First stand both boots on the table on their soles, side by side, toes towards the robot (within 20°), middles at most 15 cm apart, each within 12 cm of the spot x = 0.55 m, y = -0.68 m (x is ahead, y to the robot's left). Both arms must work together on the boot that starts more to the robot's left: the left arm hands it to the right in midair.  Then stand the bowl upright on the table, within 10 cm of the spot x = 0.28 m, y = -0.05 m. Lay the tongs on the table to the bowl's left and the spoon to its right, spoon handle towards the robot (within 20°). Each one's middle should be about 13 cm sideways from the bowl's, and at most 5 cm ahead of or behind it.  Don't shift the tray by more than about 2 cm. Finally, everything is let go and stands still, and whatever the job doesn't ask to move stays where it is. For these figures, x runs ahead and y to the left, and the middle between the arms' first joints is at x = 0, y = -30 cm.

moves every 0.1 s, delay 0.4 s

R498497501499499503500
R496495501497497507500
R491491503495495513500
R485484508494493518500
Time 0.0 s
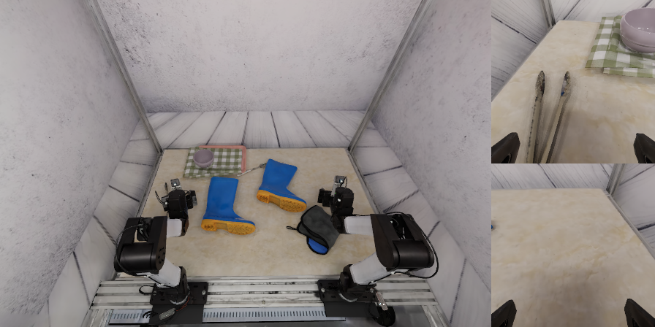C548 R598698391524544587597488479095 L418700389468543584595510531094

R481483510493492522500
R478490508491491524500
R476497504488490525500
R475498502488490525500
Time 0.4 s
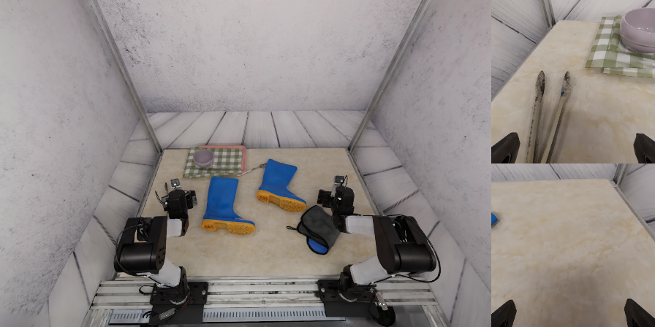C548 R596697392517550585598495483095 L418700389468543584595510531094

R474497503488490525495
R474498503488490525495
R474501503487489526495
R473502503487489526500
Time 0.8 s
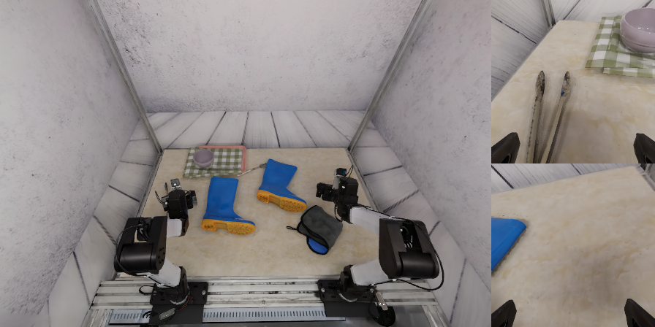C548 R591694395498558581598516491095 L418700389468543584595510531094

R473500503487489526500
R472498503488489526500
R473496504489490526500
R473496503489490526500
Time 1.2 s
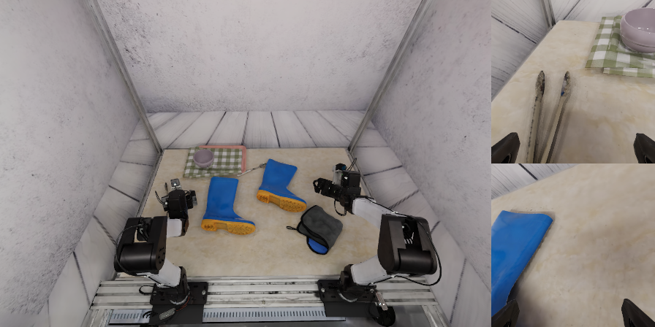C548 R584693397477564574593537497089 L418700389468543584595510531094

R473496503489489526500
R474495504489489526500
R474495504489489526500
R474494504489489526500
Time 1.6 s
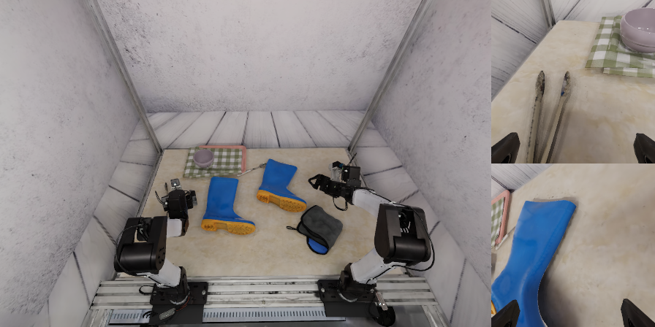C548 R578693398456563563582558499089 L418700389468543584595510531094

R474494503489489526500
R476494503489490525500
R482494501492492520500
R483494501493493518500
